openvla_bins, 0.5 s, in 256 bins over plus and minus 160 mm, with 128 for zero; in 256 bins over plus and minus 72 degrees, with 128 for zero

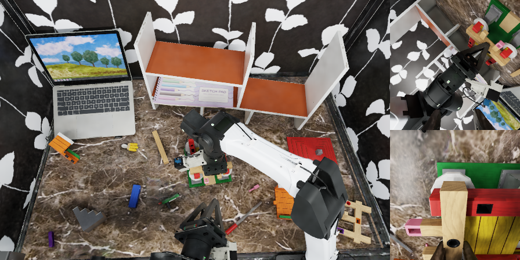R 50 117 753, -1 48 88, -16 -87 47, 18. L 34 180 565, 28 -60 75, -69 42 59, 37. Camera 818, 1 -49 -87

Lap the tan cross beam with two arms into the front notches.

128 129 129 128 128 128 6 128 128 128 128 128 128 101
